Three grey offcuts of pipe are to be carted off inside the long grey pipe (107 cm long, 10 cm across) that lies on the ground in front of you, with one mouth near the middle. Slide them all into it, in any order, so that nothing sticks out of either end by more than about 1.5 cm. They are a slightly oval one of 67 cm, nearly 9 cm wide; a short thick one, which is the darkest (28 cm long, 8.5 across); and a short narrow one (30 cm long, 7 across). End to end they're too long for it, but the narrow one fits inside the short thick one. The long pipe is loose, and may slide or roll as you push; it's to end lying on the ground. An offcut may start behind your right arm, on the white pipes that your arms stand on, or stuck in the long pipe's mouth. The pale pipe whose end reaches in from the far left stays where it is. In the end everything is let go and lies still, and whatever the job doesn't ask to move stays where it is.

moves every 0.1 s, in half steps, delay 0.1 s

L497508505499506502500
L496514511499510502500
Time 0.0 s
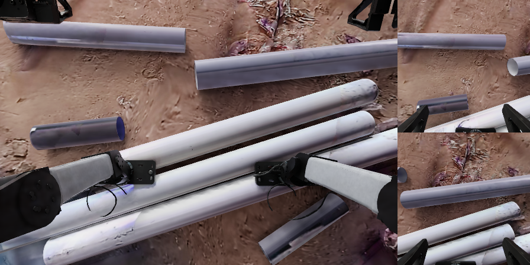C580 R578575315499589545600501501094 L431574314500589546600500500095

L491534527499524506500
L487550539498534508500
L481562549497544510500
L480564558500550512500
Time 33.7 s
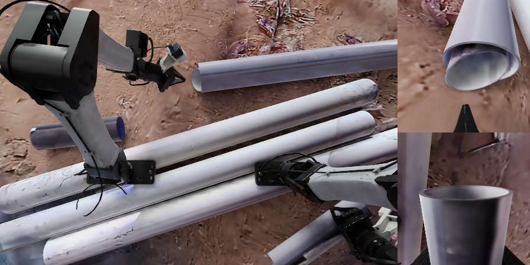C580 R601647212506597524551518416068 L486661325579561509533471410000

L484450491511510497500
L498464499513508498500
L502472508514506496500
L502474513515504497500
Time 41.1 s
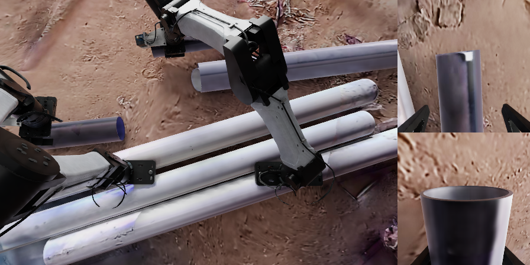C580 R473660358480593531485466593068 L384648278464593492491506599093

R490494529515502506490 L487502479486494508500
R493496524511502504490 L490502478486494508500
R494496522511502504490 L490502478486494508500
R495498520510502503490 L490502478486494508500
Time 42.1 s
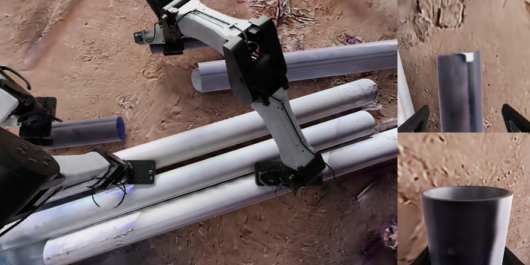C580 R471659361478591535486461591068 L384648277463593491490505599093

R500504507 L489500480487496506500
R501502505 L491500481487496506500
R500496504 L491500481487496506500
R500498504 L491500481487496506500
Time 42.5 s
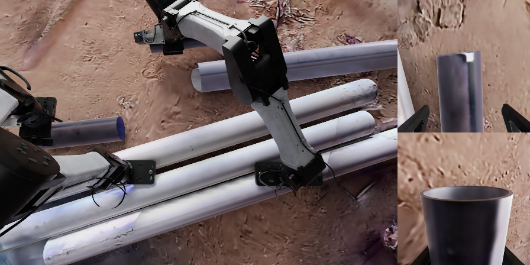C580 R471660361478590537487459590068 L384648277463593491490505599093

R500498504 L491500481487496506500
R501498503 L491500481487496506500
L491500481487496506500
L492500486488496505500
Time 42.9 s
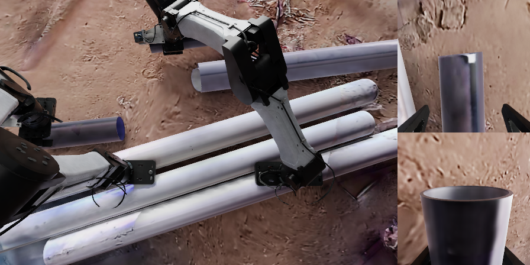C580 R471660362477590537487459590068 L383648276462592489490507599093

L494500490494498503500
L496498495
L498496496
R501496503 L498496496
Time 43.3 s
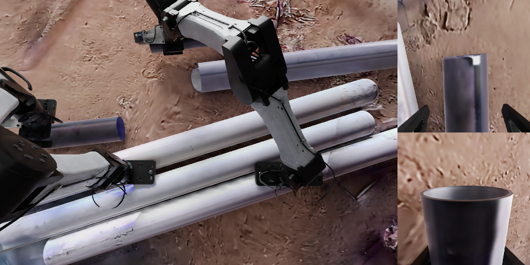C580 R471660361478590537487459590068 L383648275462591487489510599093

R499494502 L498496496
R501494503 L498496496
R501494503 L498496496
R501494503 L497498498
R499494502
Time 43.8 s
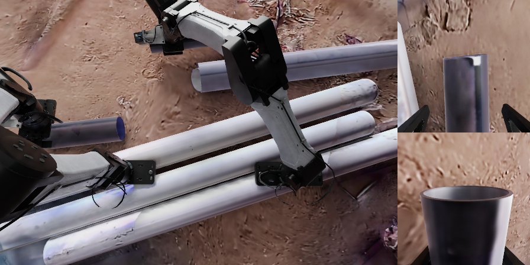C580 R471660362478590538487459590068 L382648275461591486489510599093

R499494502
R499494502
R499504502 L497502501
R499514502 L497506501
R501530503 L495516501499498502500
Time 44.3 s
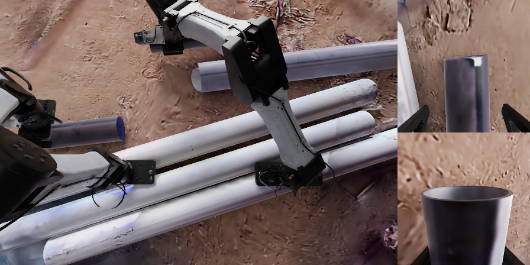C580 R471660362477590538487459590068 L382648275461591486489511599093

R501546503 L495528501
R502548501 L494542499
R502544501 L497552498502496501500
R502526501 L494558499
